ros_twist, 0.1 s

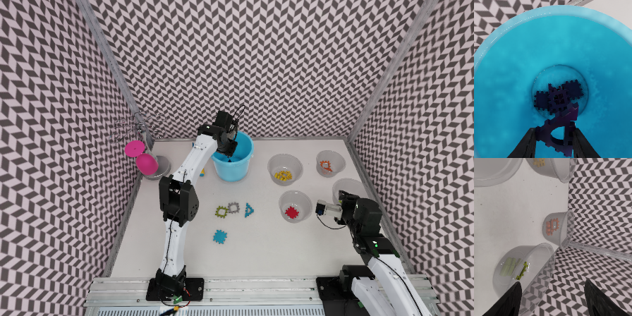R 276 -319 157, 87 -8 -48, 48 -3 87, 64. L 512 122 189, 47 -15 -87, -44 -90 -8, 37. Camera -103 74 892, 63 1 -78, 0 -100 -1

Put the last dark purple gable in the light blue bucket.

right_twist: {linear: {x: 0.000, y: 0.000, z: 0.000}, angular: {x: 0.00, y: 0.00, z: 0.00}}
right_gripper: {position: 0.064}
left_twist: {linear: {x: -0.011, y: 0.003, z: -0.050}, angular: {x: 0.00, y: 0.07, z: 0.01}}
left_gripper: {position: 0.017}
